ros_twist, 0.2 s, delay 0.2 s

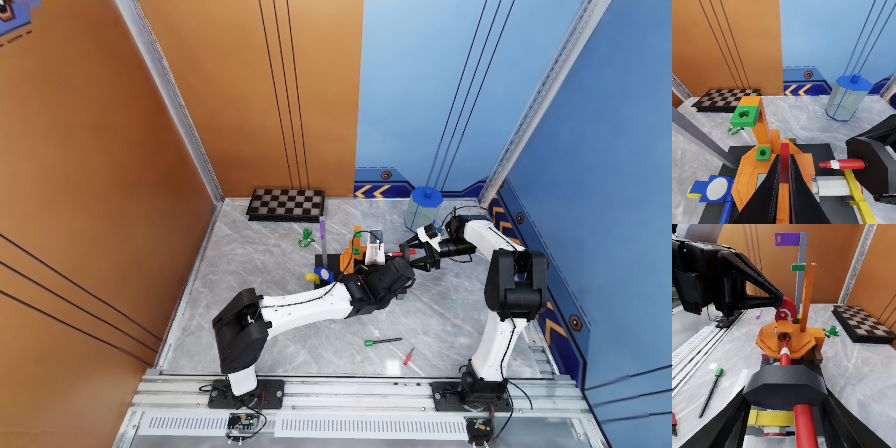R 345 -151 182, -4 97 -25, 100 4 0, 64. L 323 -35 234, 94 0 -33, 0 -100 -2, 9. Camera -131 52 897, 64 1 -77, 1 -100 -1

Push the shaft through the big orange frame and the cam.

right_twist: {linear: {x: 0.000, y: 0.000, z: 0.000}, angular: {x: 0.00, y: 0.00, z: 0.00}}
right_gripper: {position: 0.022}
left_twist: {linear: {x: -0.003, y: 0.001, z: -0.020}, angular: {x: 0.02, y: 0.02, z: -0.01}}
left_gripper: {position: 0.000}
